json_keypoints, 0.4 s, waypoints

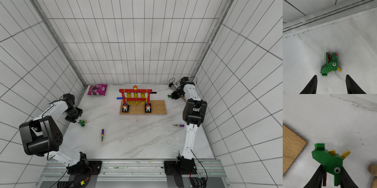R 531 -355 59, 31 23 -92, 59 -81 0, 28. L 303 444 75, 6 20 -98, 96 -27 0, 51. Camera -47 -62 794, 64 1 -77, 0 -100 -1
{"right": {"points": [493.6, -382.4, 169.8, 516.7, -335.4, 59.2, 545.0, -374.0, 59.1]}, "left": {"points": [296.2, 420.6, 192.3, 337.5, 434.7, 75.0, 269.0, 453.7, 74.7]}}

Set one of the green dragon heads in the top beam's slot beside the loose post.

{"right": {"points": [479.2, -332.3, 262.5, 531.0, -297.8, 158.5, 555.3, -319.2, 169.1]}, "left": {"points": [296.2, 420.6, 192.3, 337.6, 434.7, 75.0, 268.8, 453.7, 74.7]}}
